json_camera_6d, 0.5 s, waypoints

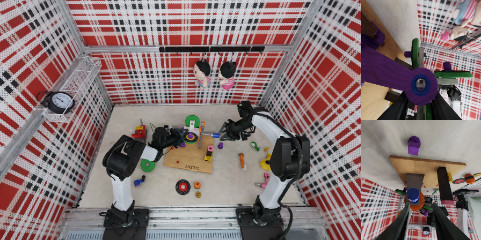R 225 86 869, -59 46 66, -7 79 -61, 45. L 32 76 911, 81 -31 50, 5 -81 -58, 40. Camera 880, 0 -64 -77
{"right": {"position": [0.225, 0.086, 0.869], "rotation": [0.803, 0.410, 0.432, -0.075, 0.789, -0.610], "gripper": 0.045}, "left": {"position": [0.032, 0.076, 0.911], "rotation": [-0.580, -0.494, 0.648, 0.047, -0.814, -0.578], "gripper": 0.040}}

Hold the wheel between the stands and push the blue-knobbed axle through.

{"right": {"position": [0.227, 0.075, 0.862], "rotation": [0.718, 0.162, 0.677, 0.006, 0.971, -0.239], "gripper": 0.044}, "left": {"position": [0.032, 0.076, 0.911], "rotation": [-0.580, -0.494, 0.648, 0.047, -0.814, -0.578], "gripper": 0.000}}
